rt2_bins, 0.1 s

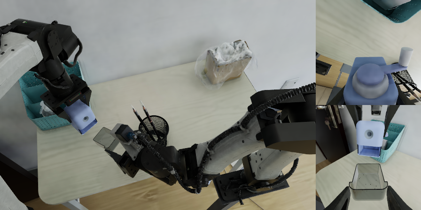R 160 52 130, 69 67 -26, 70 -72 0, 55. L 259 138 170, -19 -11 -98, 57 -82 -1, 57. Camera -122 2 740, 52 -13 -84, -23 -97 0

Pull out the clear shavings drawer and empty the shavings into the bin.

0 128 128 128 128 128 128 136 128 128 128 128 128 128 132
